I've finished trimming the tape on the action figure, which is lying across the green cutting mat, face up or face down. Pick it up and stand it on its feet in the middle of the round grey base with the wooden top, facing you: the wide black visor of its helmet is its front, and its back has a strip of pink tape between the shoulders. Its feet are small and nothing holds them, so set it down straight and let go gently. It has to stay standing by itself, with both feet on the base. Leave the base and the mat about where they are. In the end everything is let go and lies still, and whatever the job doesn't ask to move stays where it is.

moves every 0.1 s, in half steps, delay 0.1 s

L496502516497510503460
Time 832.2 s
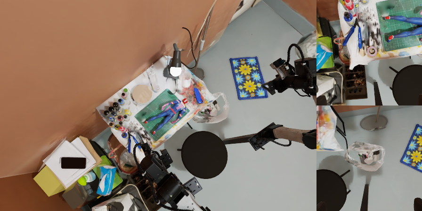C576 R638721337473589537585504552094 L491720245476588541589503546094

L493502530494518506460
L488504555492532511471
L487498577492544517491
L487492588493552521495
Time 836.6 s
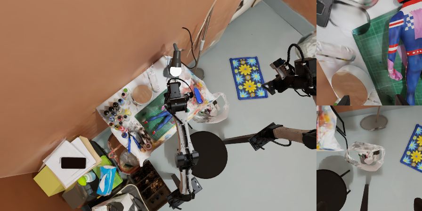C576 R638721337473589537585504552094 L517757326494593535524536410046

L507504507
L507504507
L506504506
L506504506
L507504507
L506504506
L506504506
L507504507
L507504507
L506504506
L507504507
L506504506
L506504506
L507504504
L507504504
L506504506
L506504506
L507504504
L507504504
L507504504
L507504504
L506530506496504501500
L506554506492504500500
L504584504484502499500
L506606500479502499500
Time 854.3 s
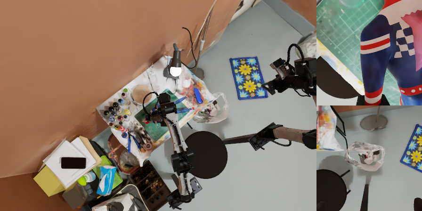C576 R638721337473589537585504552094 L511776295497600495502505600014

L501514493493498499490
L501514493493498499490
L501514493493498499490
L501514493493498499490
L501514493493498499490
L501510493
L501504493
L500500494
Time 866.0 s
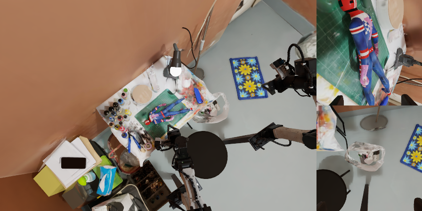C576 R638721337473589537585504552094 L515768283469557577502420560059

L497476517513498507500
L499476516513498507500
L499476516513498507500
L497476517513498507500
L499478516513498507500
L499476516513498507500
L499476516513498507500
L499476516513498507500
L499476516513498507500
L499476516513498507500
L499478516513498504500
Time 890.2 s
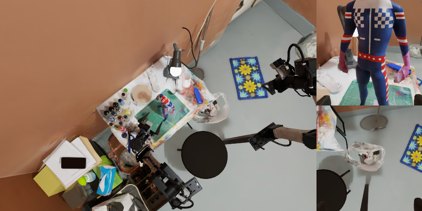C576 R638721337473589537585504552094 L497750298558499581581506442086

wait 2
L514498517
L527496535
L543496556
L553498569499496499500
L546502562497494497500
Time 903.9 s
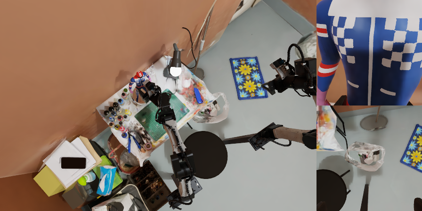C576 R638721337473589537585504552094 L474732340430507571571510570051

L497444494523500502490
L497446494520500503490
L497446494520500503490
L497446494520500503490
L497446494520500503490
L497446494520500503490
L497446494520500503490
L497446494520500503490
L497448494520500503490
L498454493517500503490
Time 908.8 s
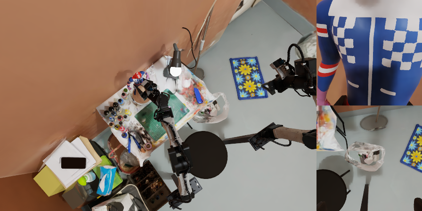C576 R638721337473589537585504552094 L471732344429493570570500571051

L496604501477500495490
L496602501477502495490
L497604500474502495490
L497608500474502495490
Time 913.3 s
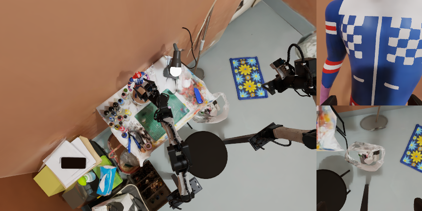C576 R638721337473589537585504552094 L471740344429498570570503571073

L535498484
L538484475
L548462471509500503500
L555440464514500505500
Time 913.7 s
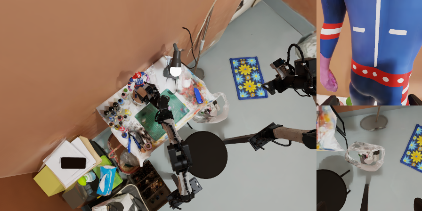C576 R638721337473589537585504552094 L474751341429506570570508571073

L556420457520500505500
L566412447521500507500
L573414440523500505500
L575420431520506505500
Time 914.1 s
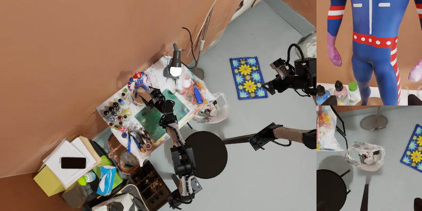C576 R638721337473589537585504552094 L481751334429507570571508570073

L575424428520512505500
L559426440520512505500
L550426443520520505500
L547430448518530504500
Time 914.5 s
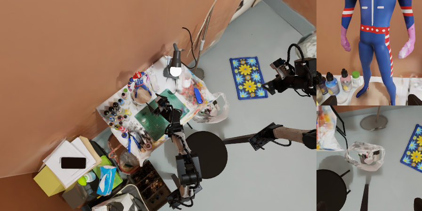C576 R638721337473589537585504552094 L489749323432506573573508568073

L543436461516528504500
L539434468516534504500
L531436471516534504500
L524446470513532504500
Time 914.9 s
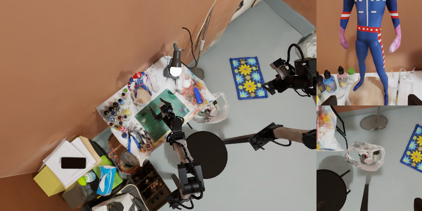C576 R638721337473589537585504552094 L495748316443507582582507557073

L522444474513530504500
L524444481513530504500
L525446480513530504500
L521448481511528505500
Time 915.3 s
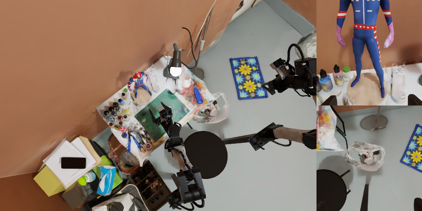C576 R638721337473589537585504552094 L495746312453507588588506547073

L521452487511522505500
L521454487511522505500
L521458484509522506500
L518456481509522506500
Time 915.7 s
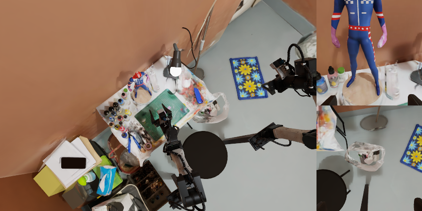C576 R638721337473589537585504552094 L496746310460508591592505539073

L517454486510518507500
L518458493509514506500
L518464495507510507500
L514466494507508507500
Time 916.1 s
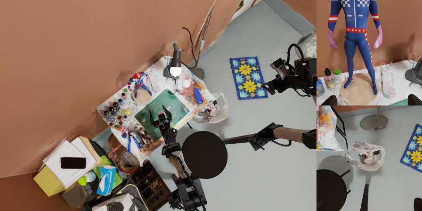C576 R638721337473589537585504552094 L496745309465507593593505535073

L513466493507506507500
L511466491507504507500
L510466493507504507500
L510464493507504507500
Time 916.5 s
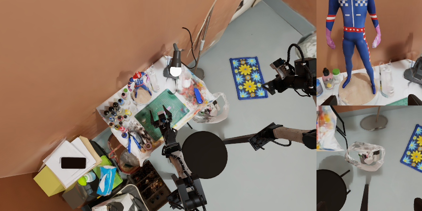C576 R638721337473589537585504552094 L497745309465507594594505534073

L510464493509504506500
L510464493509504506500
L510462493509504506500
L510464493507504507500
L510464493507504507500
L510464493509504506500
L510464493509504506500
L510464493507504507500
L510464493509504506500
L510464493509504506500
L510464493509504506500
L510464493507504507500
L510464493509504506500
L508466494507504507500
L507472496506504506500
L507474496506504506500
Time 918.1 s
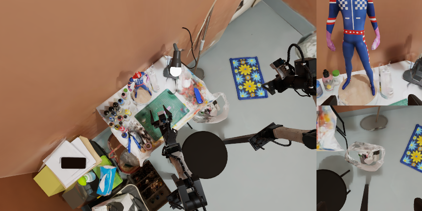C576 R638721337473589537585504552094 L497744309466506594594504534073

L507474496506502506500
L507474496506502506500
L506474494506502506500
L506474494506502506500
L506474494506502506500
L506474494506502506500
L506474494506502506500
L506476497506502506500
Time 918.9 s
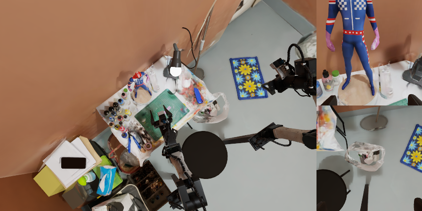C576 R638721337473589537585504552094 L497743309466505594594505534073

L504484499
L503492500
L503494500
L503494500
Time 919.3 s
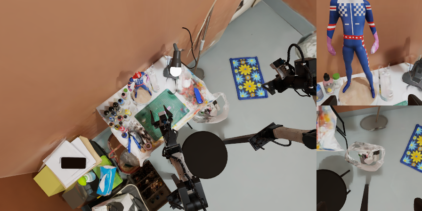C576 R638721337473589537585504552094 L498741308467504594594506533073

L503494500
L501494501
L501492501
L501492501
L501492501
L501492501
L501492501
L501492501
L501492501
L501494501
L501494501
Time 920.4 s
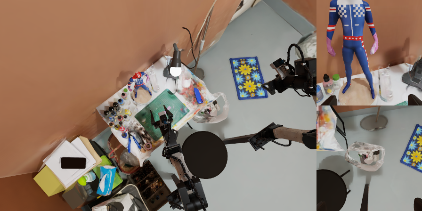C576 R638721337473589537585504552094 L498741308467503594594506533073

done
